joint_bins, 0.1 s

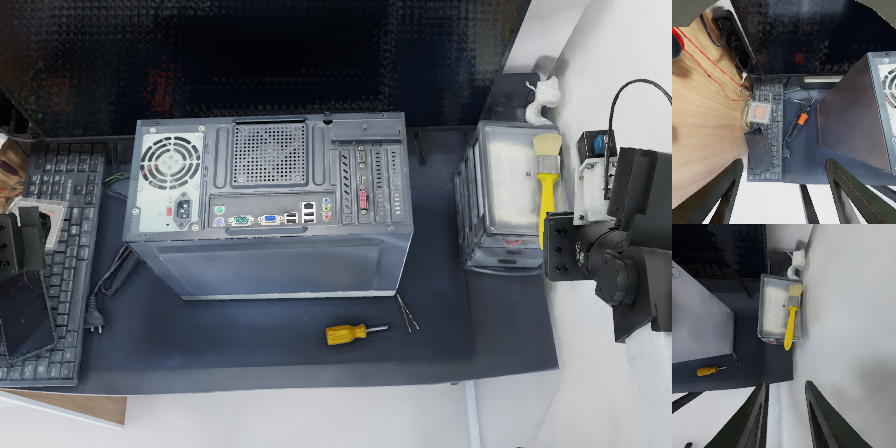R joints -10 64 58 -51 2 -11, 279 -304 331, 52 -12 -85, -2 -99 13, 42. L joints 25 71 56 -40 13 21, 310 349 317, 60 3 -80, 0 -100 -4, 87. Camera 43 -28 952, 38 -1 -93, -2 -100 0

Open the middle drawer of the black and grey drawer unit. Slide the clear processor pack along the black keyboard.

129 128 124 130 130 128 118 129 131 123 134 129 129 240
